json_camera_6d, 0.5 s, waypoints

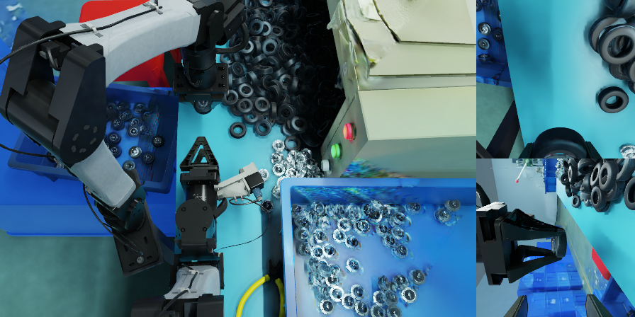R -68 -19 699, -2 -89 45, 2 45 89, 47. L -72 -114 745, -4 41 91, 100 -1 5, 37. Camera 744, 0 -38 -92
{"right": {"position": [-0.068, -0.019, 0.699], "rotation": [1.000, -0.024, -0.005, 0.016, 0.454, 0.891], "gripper": 0.047}, "left": {"position": [-0.072, -0.114, 0.745], "rotation": [-0.032, -0.912, 0.408, 0.999, -0.013, 0.049], "gripper": 0.037}}

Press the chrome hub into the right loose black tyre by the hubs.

{"right": {"position": [-0.070, -0.039, 0.708], "rotation": [1.000, -0.015, 0.016, -0.008, 0.409, 0.912], "gripper": 0.048}, "left": {"position": [-0.077, -0.125, 0.734], "rotation": [-0.020, -0.920, 0.392, 1.000, -0.017, 0.011], "gripper": 0.026}}
